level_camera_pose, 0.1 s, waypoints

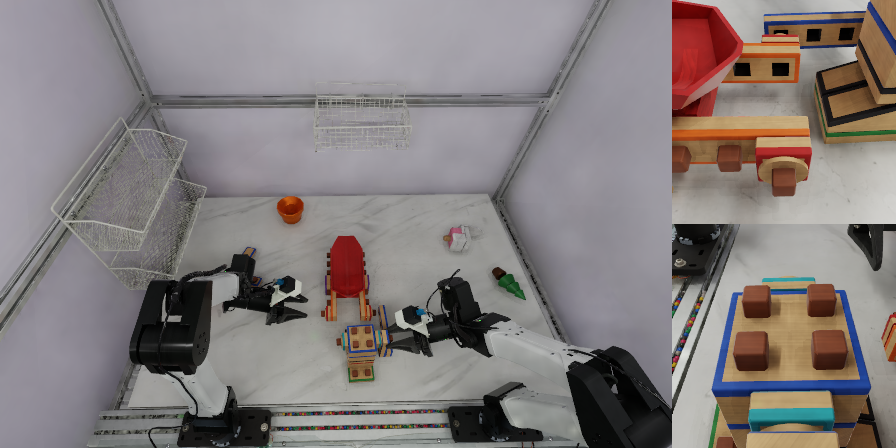R 131 765 293, -93 37 -7, -7 1 100, 31. L -83 797 387, 92 40 1, 2 -1 -100, 37. Camera 878, 0 76 65, 100 0 0
R533691323407537493493501600031 L479699347592540501502499400037

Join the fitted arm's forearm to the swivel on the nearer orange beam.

R533691323407536493493501600000 L486702346593538500501499400037
